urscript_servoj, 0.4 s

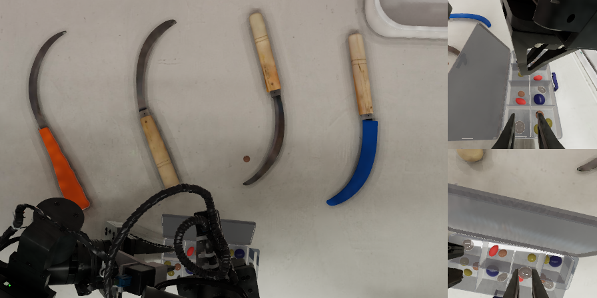R joints 71 101 61 -41 16 60, 150 -11 39, 29 3 -96, 17 -98 2, 12. L joints -30 92 15 27 52 46, 156 63 33, -6 -88 -47, -100 8 -3, 24. Camera 277 0 676, 7 -3 -100, 0 -100 4
servoj([1.2372, 1.7673, 1.0584, -0.7241, 0.2774, 1.0440]) # right
rq_move(222) # right
servoj([-0.5184, 1.6024, 0.2655, 0.4635, 0.9129, 0.7995]) # left
rq_move(191) # left

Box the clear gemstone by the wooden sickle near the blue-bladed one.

servoj([1.2377, 1.7673, 1.0653, -0.7242, 0.2774, 1.0440]) # right
rq_move(239) # right
servoj([-0.5227, 1.5956, 0.2642, 0.4482, 0.8998, 0.7961]) # left
